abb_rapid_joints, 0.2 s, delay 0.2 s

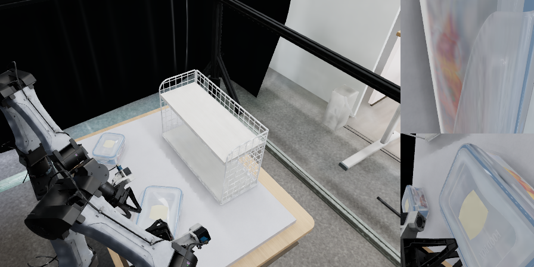R joints -51 95 58 -87 -54 -60, 220 -280 150, 42 77 -48, 7 -56 -83, 63. L joints -67 94 40 8 -14 -109, 193 -118 59, 48 -53 -70, 53 -45 72, 50. Camera 64 -687 901, 40 61 -69, 84 -54 0
T_ROB_R: MoveAbsJ [-50.7,95.3,58.1,-87.3,-54.3,-59.7], vmax, fine, tool0;
T_ROB_R: g_MoveTo 62.8;
T_ROB_L: MoveAbsJ [-66.9,93.8,39.6,8.3,-13.7,-108.9], vmax, fine, tool0;
T_ROB_L: g_MoveTo 49.7;

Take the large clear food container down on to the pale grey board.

T_ROB_R: g_MoveTo 62.1;
T_ROB_L: MoveAbsJ [-66.6,93.6,39.3,9.4,-14.6,-108.1], vmax, fine, tool0;
T_ROB_L: g_MoveTo 79.6;
